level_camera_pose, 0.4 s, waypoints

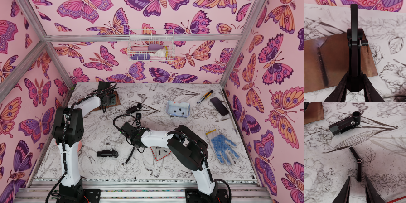R -84 839 455, -4 71 70, 100 5 0, 26. L -288 832 672, -3 80 60, 100 -2 8, 30. Camera 884, 0 78 62, 100 1 0
R479710364496571570600505500026 L428708418497580560600498508030

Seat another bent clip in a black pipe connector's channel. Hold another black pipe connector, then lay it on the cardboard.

R480709365499568573600504498026 L427715419494581558600501509000
